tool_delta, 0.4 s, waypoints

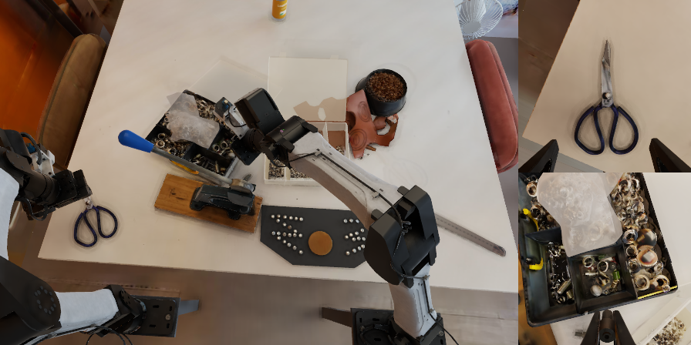R -43 673 357, -44 81 38, 65 0 76, 13. L -440 688 210, -7 99 11, 90 1 45, 85. Camera 779, 1 93 38, 100 -1 0

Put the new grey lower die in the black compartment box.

R515488561510503486496 L500500500500500500501
